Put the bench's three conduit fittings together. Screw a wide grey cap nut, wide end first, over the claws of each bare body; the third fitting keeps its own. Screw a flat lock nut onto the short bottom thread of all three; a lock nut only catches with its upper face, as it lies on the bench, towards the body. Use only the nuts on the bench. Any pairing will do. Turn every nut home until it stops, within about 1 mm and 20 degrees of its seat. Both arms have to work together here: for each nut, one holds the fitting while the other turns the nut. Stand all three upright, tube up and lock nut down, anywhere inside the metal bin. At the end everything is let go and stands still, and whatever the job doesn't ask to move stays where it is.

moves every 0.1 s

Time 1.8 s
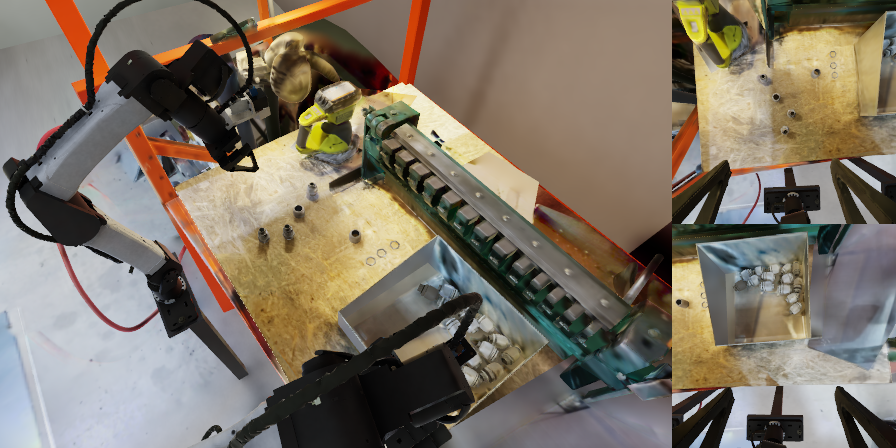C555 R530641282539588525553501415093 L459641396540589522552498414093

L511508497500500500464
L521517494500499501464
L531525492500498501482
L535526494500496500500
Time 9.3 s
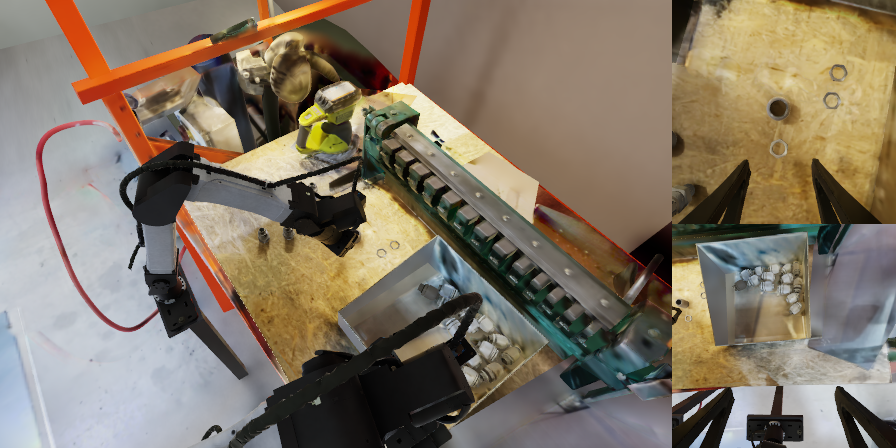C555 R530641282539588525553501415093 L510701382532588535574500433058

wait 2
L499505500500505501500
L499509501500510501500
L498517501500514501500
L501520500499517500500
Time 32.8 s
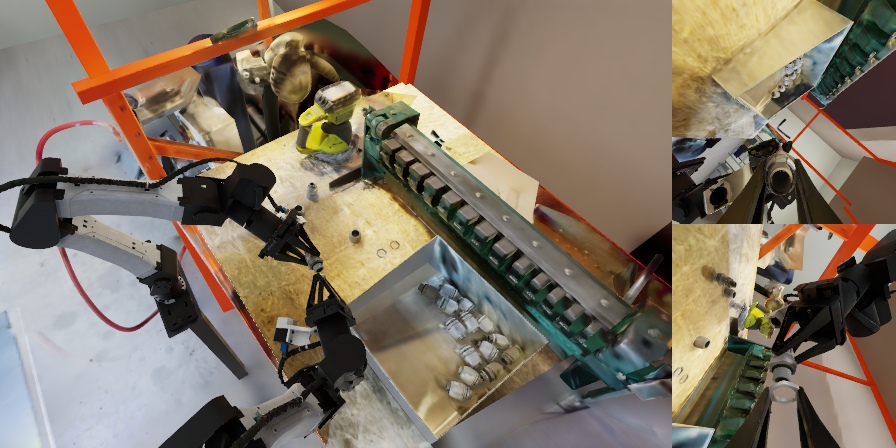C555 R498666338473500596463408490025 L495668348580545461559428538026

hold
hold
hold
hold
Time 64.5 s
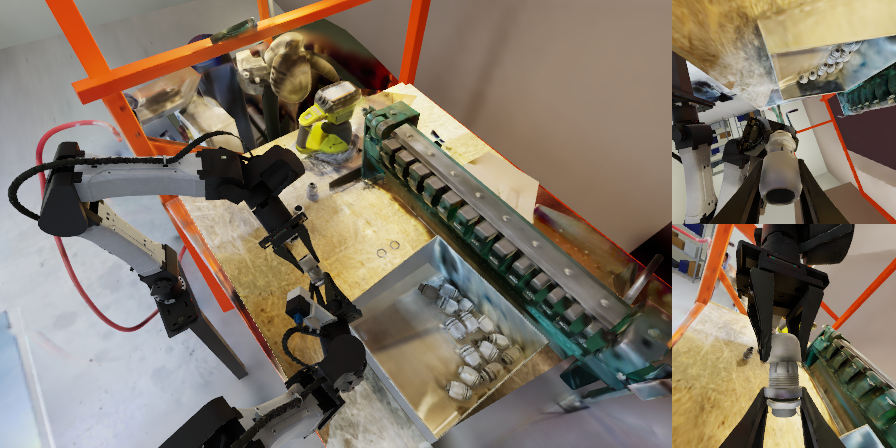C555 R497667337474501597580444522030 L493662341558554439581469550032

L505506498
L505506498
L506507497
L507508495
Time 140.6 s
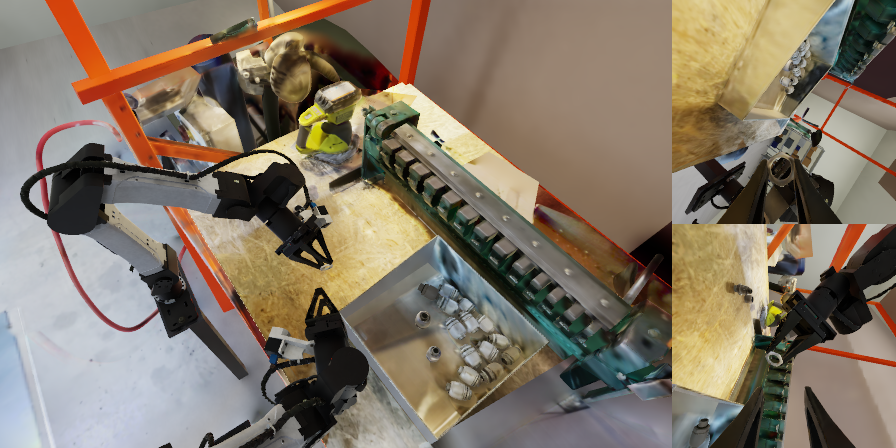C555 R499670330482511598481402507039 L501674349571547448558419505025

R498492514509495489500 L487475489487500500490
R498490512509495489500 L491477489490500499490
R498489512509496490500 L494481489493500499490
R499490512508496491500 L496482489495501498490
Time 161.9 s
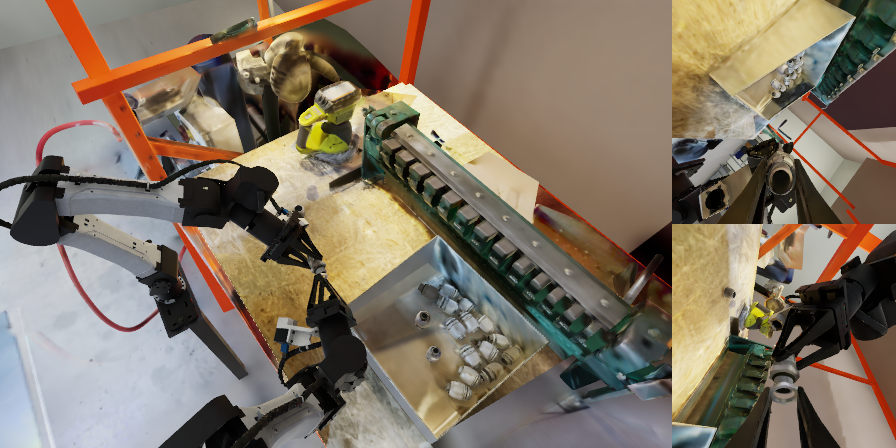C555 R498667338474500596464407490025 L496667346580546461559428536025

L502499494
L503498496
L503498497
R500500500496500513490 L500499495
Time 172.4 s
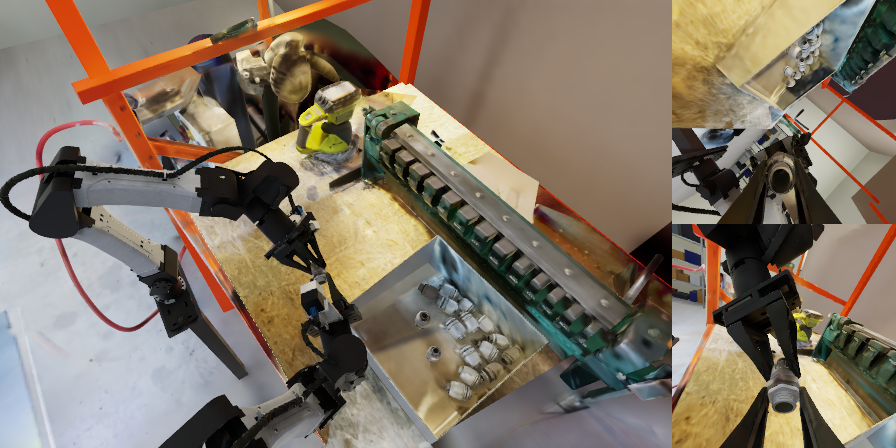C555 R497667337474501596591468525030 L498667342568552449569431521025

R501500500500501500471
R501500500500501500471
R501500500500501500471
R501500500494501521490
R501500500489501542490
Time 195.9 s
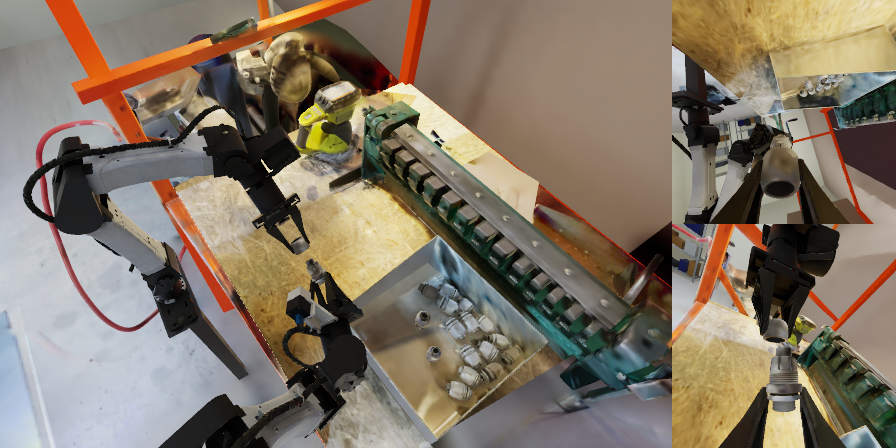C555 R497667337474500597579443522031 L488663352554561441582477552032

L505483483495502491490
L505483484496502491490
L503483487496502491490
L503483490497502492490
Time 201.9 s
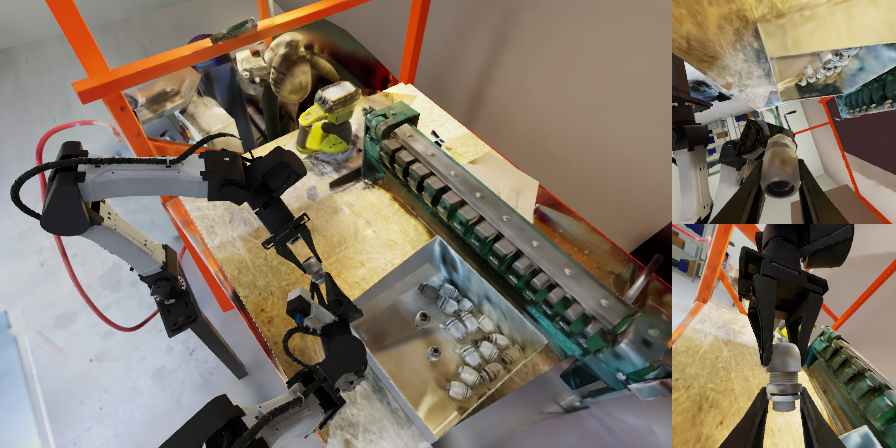C555 R497667337474501597580443522031 L494663342559554440580471552032

L504503495
L504503495
L504503495
L504503495498502501490
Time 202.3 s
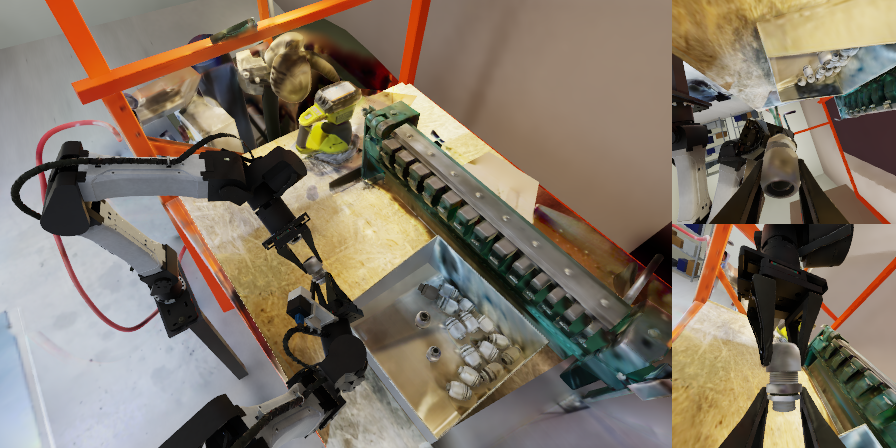C555 R498667338475501597580444521031 L495663342559554440580471553032

L503503495498502501490
L502502496
R498497500 L501501495
R497497500 L501501495
R497497500 L501501495
R497497500 L501501495512515486490
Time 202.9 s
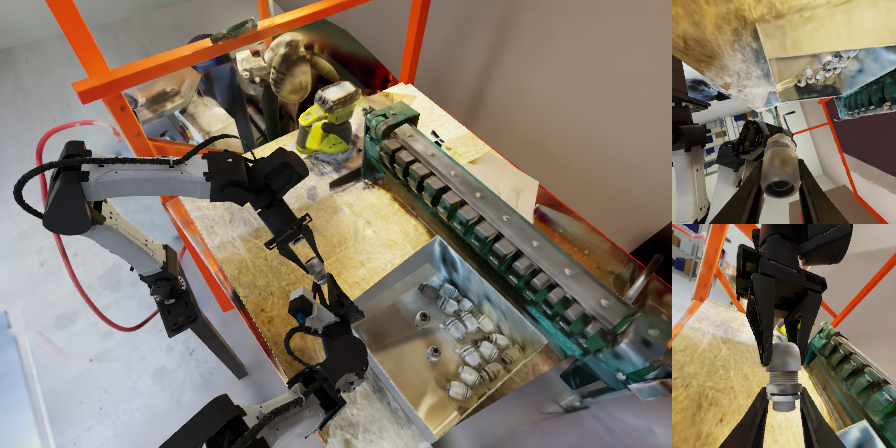C555 R498668337476501597581444521031 L495664342559554440580471552032

R497497500 L501501495525527472490
R497497500 L501501495536537460490
R497496500 L501501494541542454490
R496496500 L501501494544545451490
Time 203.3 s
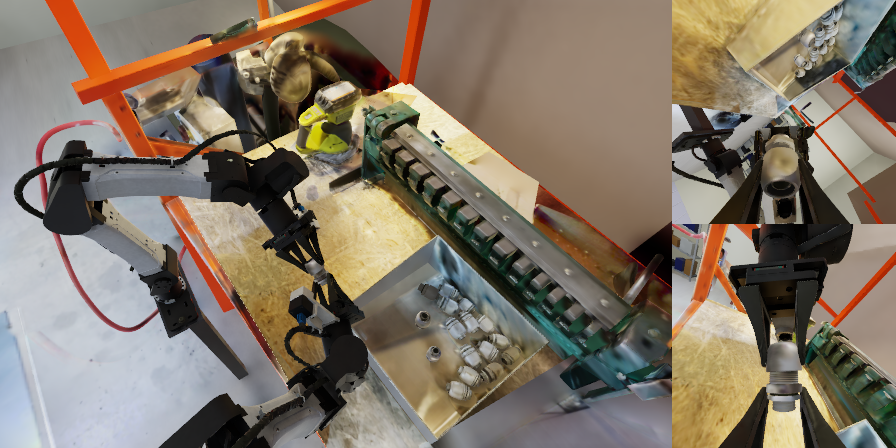C555 R498668337476502597581445521031 L496664342558554440574434513032

R496496500 L501501494546546449490
R497496500 L501501494547547448490
R496495500 L501501494547547448490
R496495500 L501501494547548447490
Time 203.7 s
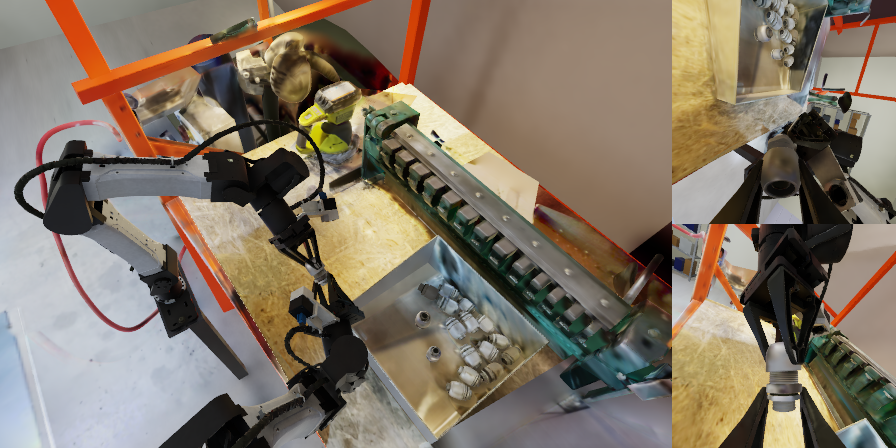C555 R498668337476501597580444520031 L496664342558554439533416456032

R496495500 L501501493548548447490
R496496500 L500500500500500500490
R499498500 L500500500500500500490
R499498500 L500500500496496504490
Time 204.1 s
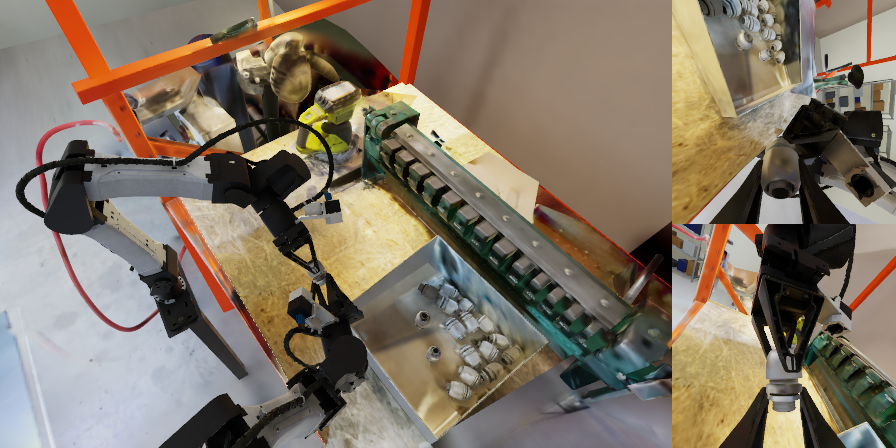C555 R498668337475501597580444521031 L496664341557554439512420441032

R499497500 L500499500502502498490
R499497500 L500499500505505494490
R499497500 L500499500509509489490
R499497500 L500499500513512486490
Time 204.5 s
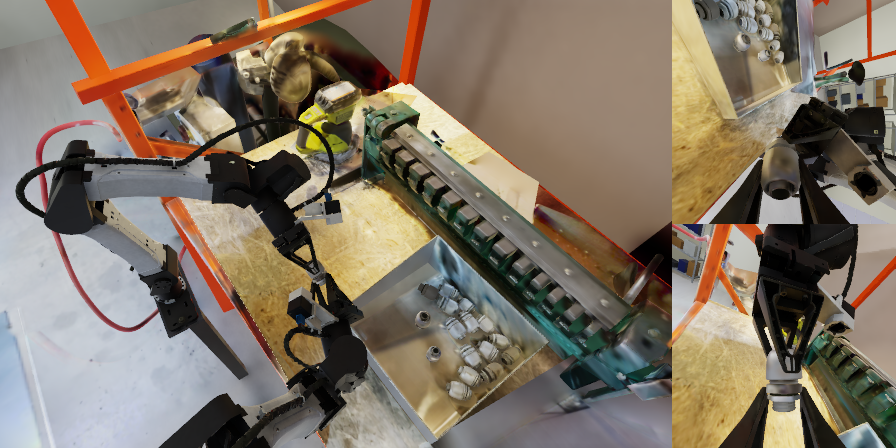C555 R497668337475501597580444522031 L496664341557554438506422437032

R499497500 L500499500515514484490
R500497500 L500499501515514483490
R500497500 L500499501516515482490
R501498500 L500499501516515482490
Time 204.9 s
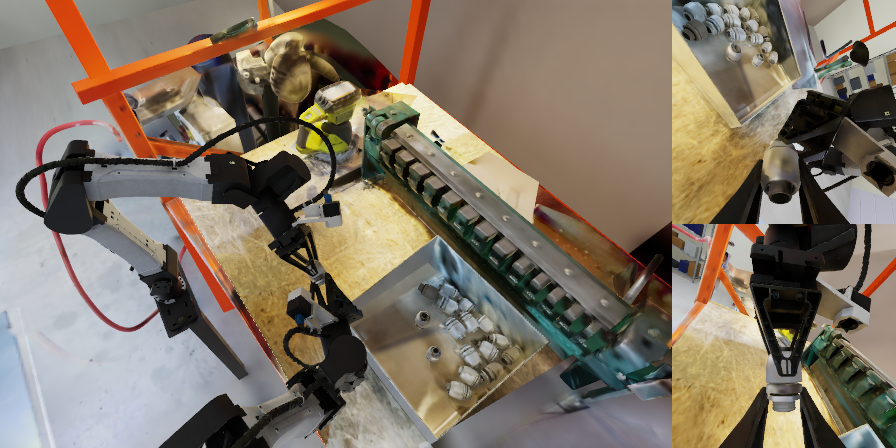C555 R497667337474501597580444522031 L496664340557554438488431428032

R501498500 L500499502516515482490
L500499502516515482490
L500499502516514482490
L500499503512511487490
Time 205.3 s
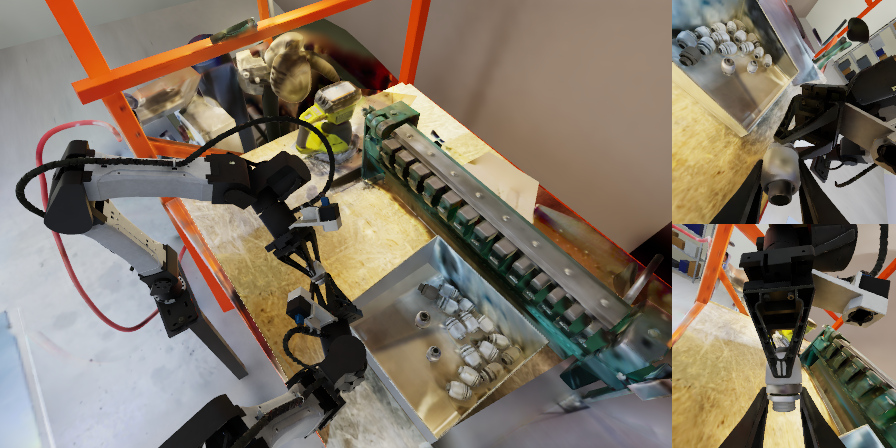C555 R497667337474501597580444522031 L497664340557554438469445423032

L500499503508507491490
L500499503505504494490
L500499503503503496490
L500499502502502497490
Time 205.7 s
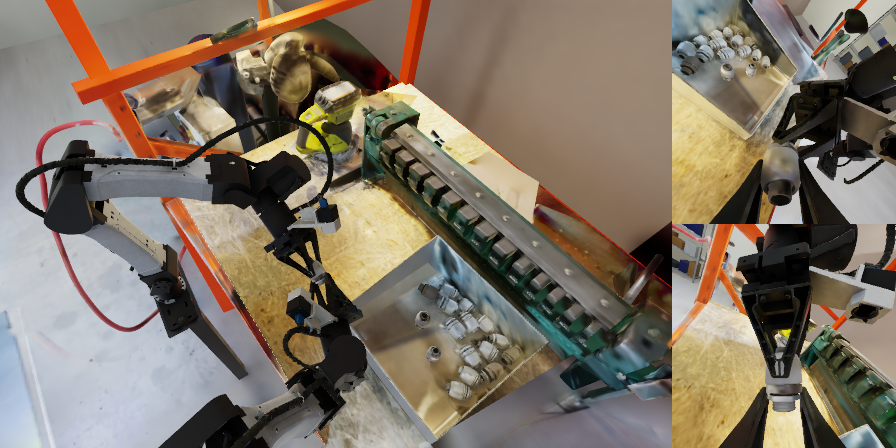C555 R497667337474501597580444522031 L497664340557554438464449422032

L500499502502502497490
L500499502
L500499502
hold
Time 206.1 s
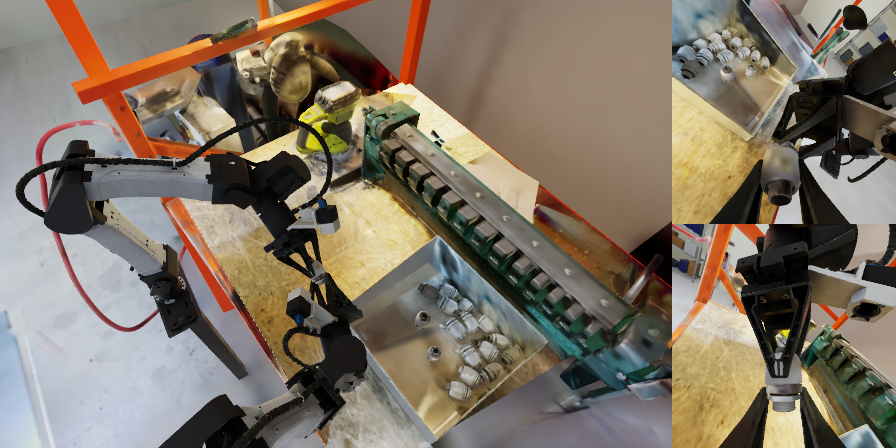C555 R497667337474501597580444522031 L497663340557554438461452422032

hold
L500499501511510488490
L500500500523521475490
L500500500532530465490
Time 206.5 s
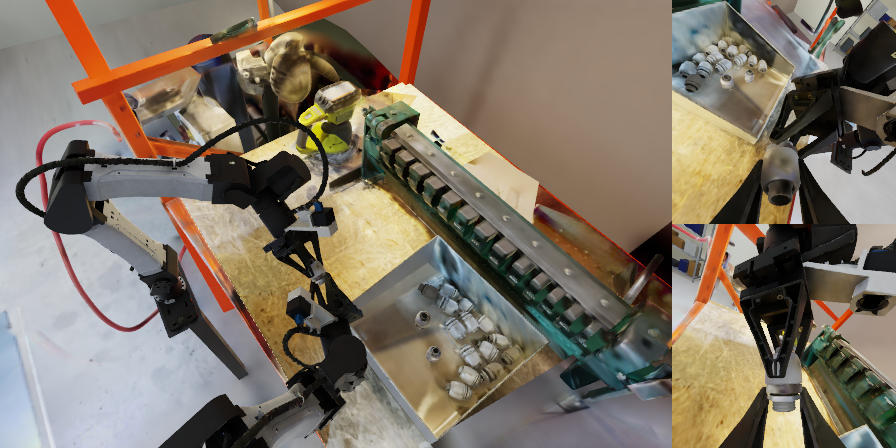C555 R497667337474501597580444522031 L497663340557554438451462421032

L501500500537535459490
L501501500540537457490
L501501499541538456490
L501501499542539455490
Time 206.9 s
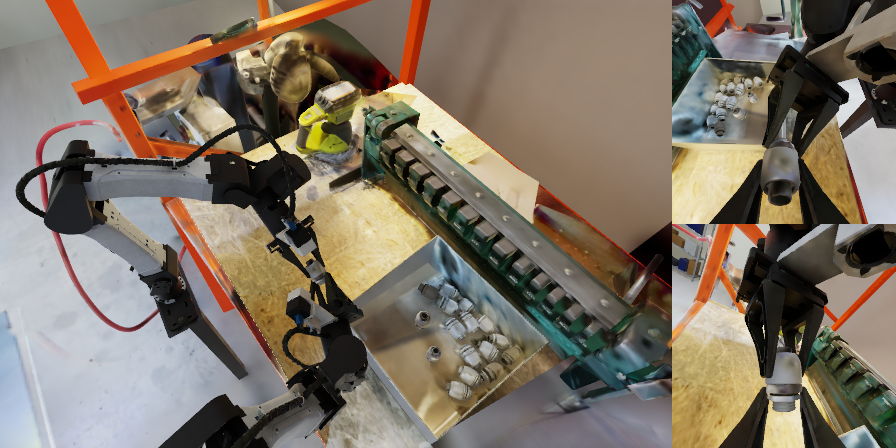C555 R497667337474500597579442521031 L496663339557554438420521444032

L501502500543539454490
L500500500500500500490
R499504500496500508490 L500500500500500500490
R498505500496499508490 L500501500497497504490
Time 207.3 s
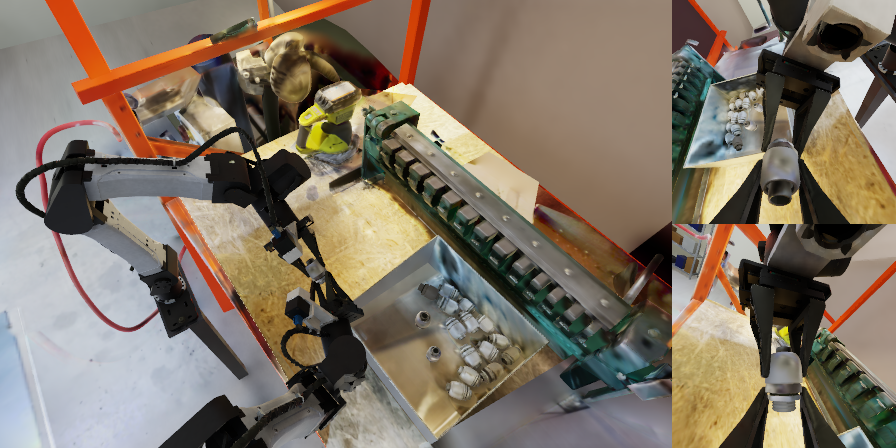C555 R497666337475500597578441520031 L496662339557552437418537456032

R499504500497500504490
R500504501498500503490 L501501500504503496490
R500504501 L501501500508506491490
R500504501 L501501501512510487490
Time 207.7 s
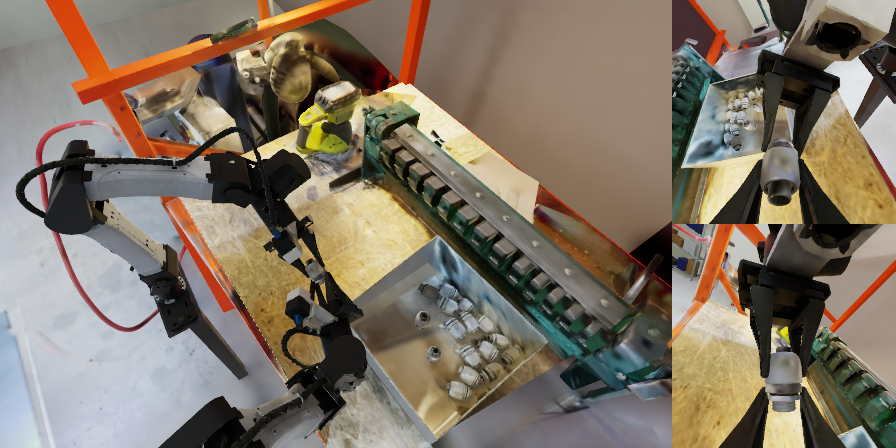C555 R497666337474500597578442521031 L496662339557552436418537457032

R500504501 L500500500500500500490
R500504501 L500500500500500500490
R500504500498500503490
R500504500
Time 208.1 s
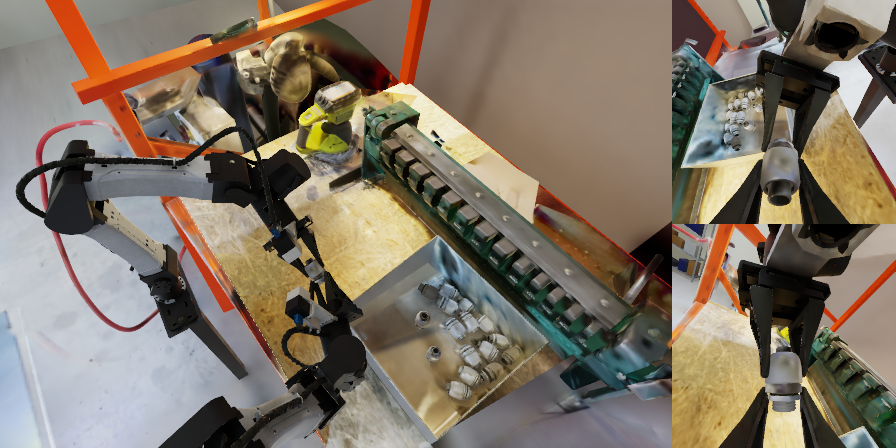C555 R497666337474500597579442521031 L496662339557552436418537456032

R500503500
R500503500
R500503500
R500503500 L501499500501501498516
R500503500 L501499500501501498516
R500502500 L501499500501501498514
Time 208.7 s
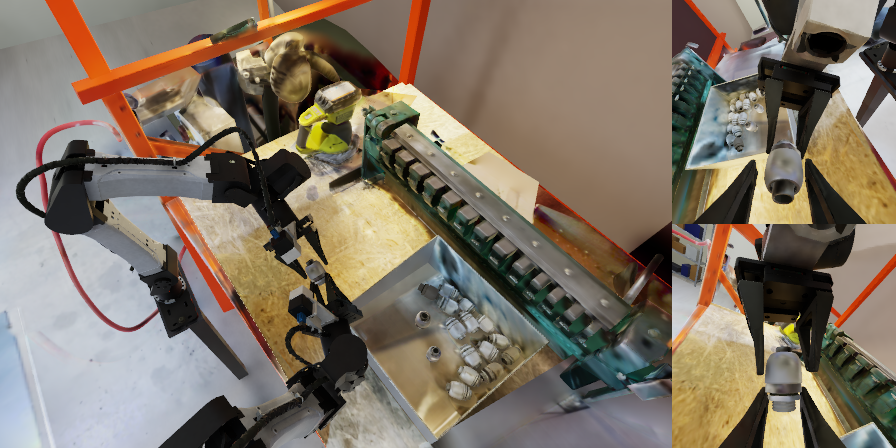C555 R497668337474502597582448523031 L496662339558551436418540458046

R500498500502500495490
R500495500504500493490 L499501500499499503500
R500494500504500493490 L499501500498498503500
R500494500504500493490 L499501500487488516500
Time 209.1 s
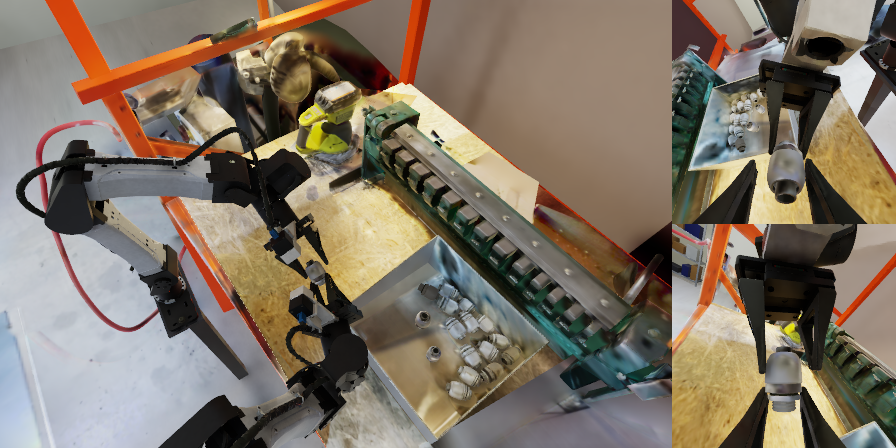C555 R497668337474502597582447523031 L496661339558551436418539458046

R500496500503500495490 L499501499475478530500
R500497500502500496490 L499501499465469540500
R500498500 L499501499460465546500
L499501500458463548500
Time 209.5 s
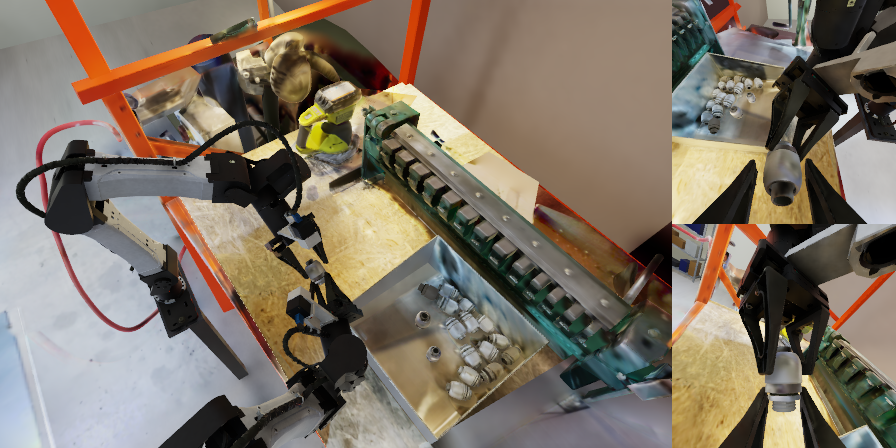C555 R497667337474501597579443522031 L497662339558551436428496431046

L499501500457462549500
L499501499457462550500
L499501499456461551500
L499501499456461551500
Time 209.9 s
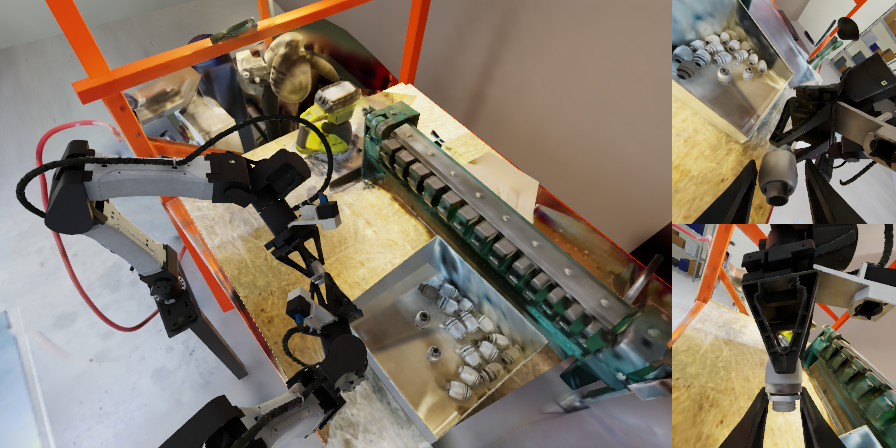C555 R497667337474501597579443522031 L497662340557551436463447424046

L499501500456461551500
L499502500468467533500
L500502500481472516500
L500500500493475501500
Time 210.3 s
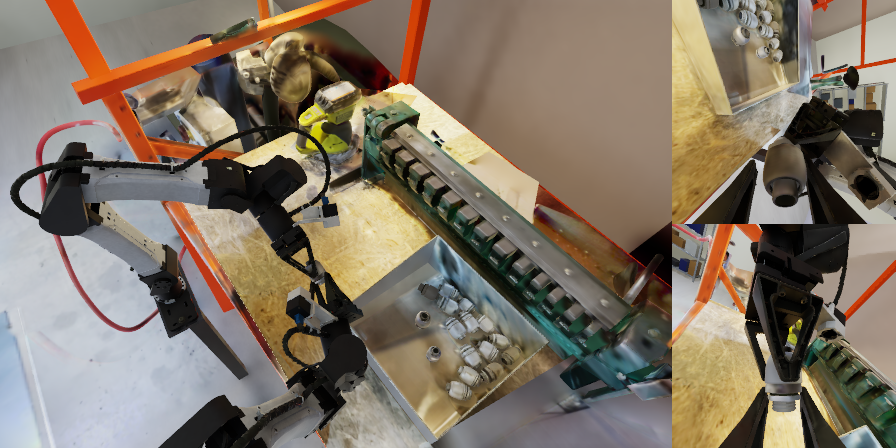C555 R497667337474501597579443522031 L496665339558551437512418444046

L505492504500476492500
L511487508504475487500
L514488511505475485500
L514489512505475485500
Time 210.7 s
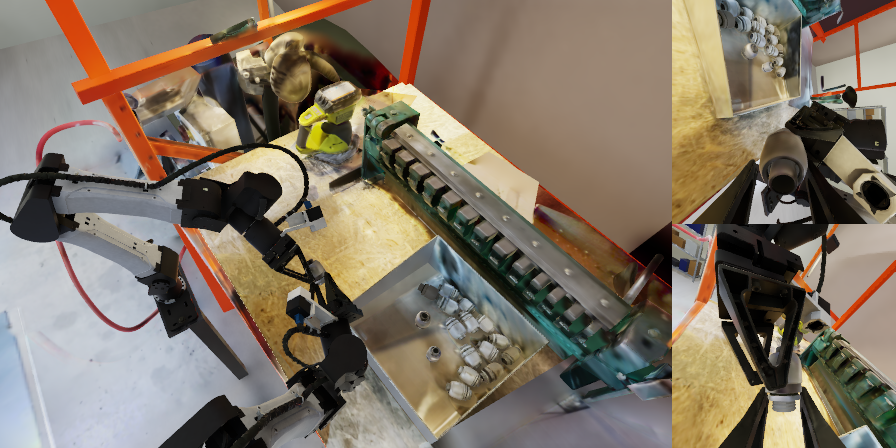C555 R497667337474501597579443522031 L494666337571548449518418446046

L514489513505474484500
L513486514504479487500
L512484514502484489500
L511483515501489492500
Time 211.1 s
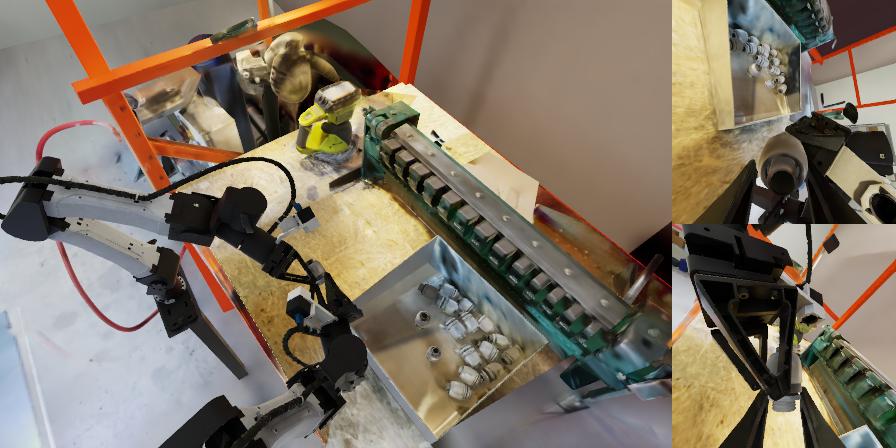C555 R497667337474501597579443522031 L495666337582544462519418445046

L508487512501492494500
L505490509501494495500
L505491508501495495500
L503492506501496496500
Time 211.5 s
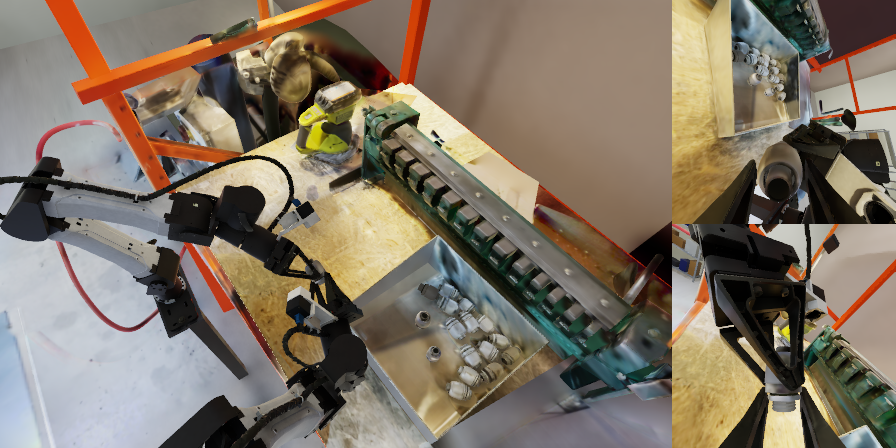C555 R497667337474501597579443522031 L496664339585541467519418446046

L502494504500498497500
L501498502
hold
L499502501
